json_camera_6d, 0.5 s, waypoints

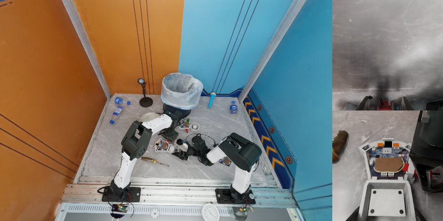R 55 256 889, -86 7 50, 30 -73 62, 54. L 21 197 930, 1 63 77, 82 44 -37, 37. Camera 865, 1 -64 -77
{"right": {"position": [0.055, 0.256, 0.889], "rotation": [-0.408, -0.683, -0.606, 0.301, -0.727, 0.617], "gripper": 0.054}, "left": {"position": [0.021, 0.197, 0.930], "rotation": [0.578, -0.633, 0.515, 0.816, 0.444, -0.371], "gripper": 0.037}}

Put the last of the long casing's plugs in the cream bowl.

{"right": {"position": [0.062, 0.272, 0.898], "rotation": [-0.448, -0.706, -0.549, 0.314, -0.699, 0.642], "gripper": 0.013}, "left": {"position": [0.026, 0.190, 0.933], "rotation": [0.580, -0.635, 0.510, 0.814, 0.441, -0.377], "gripper": 0.000}}
